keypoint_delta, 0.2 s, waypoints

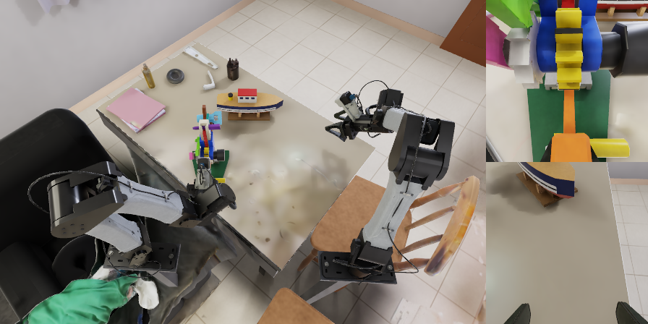R 311 771 640, -69 54 49, 58 1 81, 70. L -117 797 433, -2 48 88, 100 1 1, 18. Camera 857, 0 85 53, 100 1 0

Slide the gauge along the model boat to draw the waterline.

R500500500497500496502500504 L499501500527500501471499499
